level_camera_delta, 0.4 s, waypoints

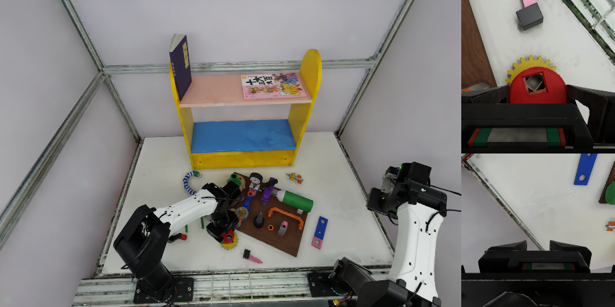R 477 657 322, 22 91 36, -89 3 46, 32. L -28 810 282, 18 97 -19, -66 -3 -75, 59. Camera 877, -1 76 65, 100 2 0

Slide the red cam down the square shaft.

R500500500500500500499 L506481504501500498488
